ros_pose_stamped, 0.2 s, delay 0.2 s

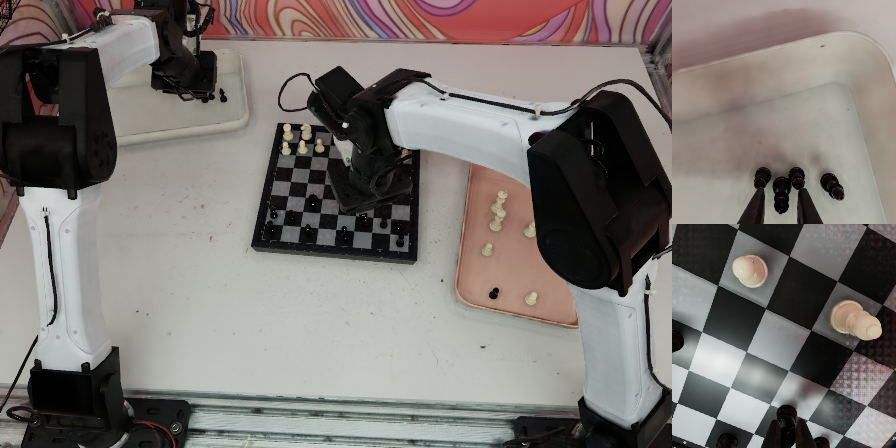R 320 -10 50, 15 7 -99, 38 -92 -1, 9. L 571 287 42, 50 -1 -86, -2 -100 0, 17. Camera -126 1 708, 53 4 -85, 5 -100 -1
right_pose: {position: {x: 0.3198, y: -0.0096, z: 0.0498}, orientation: {x: -0.978, y: -0.194, z: -0.078, w: 0.019}}
right_gripper: {position: 0.0095}
left_pose: {position: {x: 0.5710, y: 0.2867, z: 0.0418}, orientation: {x: 0.965, y: -0.008, z: 0.261, w: 0.003}}
left_gripper: {position: 0.0168}

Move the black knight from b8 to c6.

right_pose: {position: {x: 0.3265, y: -0.0106, z: 0.0560}, orientation: {x: -0.978, y: -0.188, z: -0.087, w: 0.020}}
right_gripper: {position: 0.0000}
left_pose: {position: {x: 0.5710, y: 0.2866, z: 0.0419}, orientation: {x: 0.965, y: -0.008, z: 0.261, w: 0.003}}
left_gripper: {position: 0.0160}
